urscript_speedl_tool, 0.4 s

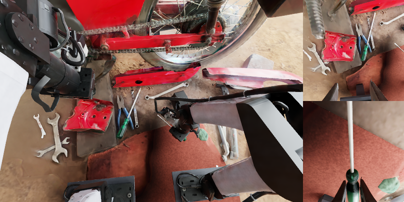R 160 623 146, 4 100 -4, 70 -1 71, 19. L -165 335 192, 0 95 30, 100 1 -3, 44. Camera 703, 5 90 44, 100 -6 0

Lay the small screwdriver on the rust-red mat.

speedl(in_tool([-0.059, -0.013, -0.001, 0.01, 0.02, 0.47]), a=5) # right
rq_move(221) # right
speedl(in_tool([-0.027, 0.051, 0.136, 0.00, -0.29, 0.13]), a=5) # left
rq_move(134) # left
